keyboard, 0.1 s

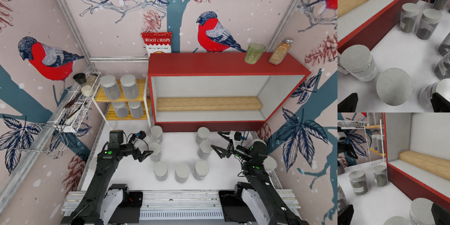R 253 649 361, -83 2 56, 56 2 83, 92. L -119 697 352, 72 53 45, 54 -1 -84, 92. Camera 883, 0 76 65, 100 0 0

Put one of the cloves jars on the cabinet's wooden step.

R> a2 f1 s2 q1
